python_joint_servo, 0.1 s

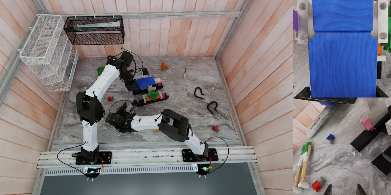R joints 71 125 86 -13 65 87, 296 112 97, 94 -3 -35, -24 -79 -56, 30. L joints -25 120 118 -72 19 48, 395 56 164, 9 -40 -91, -97 -24 1, 77. Camera -148 -5 966, 49 0 -87, -2 -100 -1
right.servo_j([1.247, 2.190, 1.493, -0.223, 1.128, 1.518])
right.gripper.move(0.030)
left.servo_j([-0.442, 2.089, 2.054, -1.253, 0.326, 0.838])
left.gripper.move(0.077)

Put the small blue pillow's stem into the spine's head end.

left.servo_j([-0.440, 2.113, 2.172, -1.355, 0.339, 0.845])
